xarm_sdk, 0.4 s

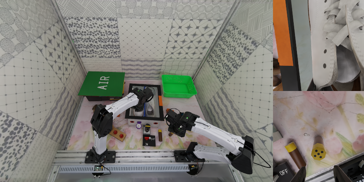R 134 -202 123, 16 -8 -98, -47 -88 0, 45. L 316 72 148, 35 16 -92, -16 -96 -23, 10. Camera -132 80 886, 63 -2 -77, -1 -100 2
right.set_servo_cartesian([133.9, -201.5, 122.5, -179.8, -10.0, -28.1])
right.set_gripper_position(417)
left.set_servo_cartesian([316.2, 71.6, 147.5, -166.0, -18.1, -13.9])
left.set_gripper_position(97)

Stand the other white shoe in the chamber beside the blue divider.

right.set_servo_cartesian([133.8, -201.4, 122.5, -179.7, -9.9, -28.1])
left.set_servo_cartesian([321.1, 70.6, 144.2, -167.2, -20.0, -13.5])
left.set_gripper_position(0)
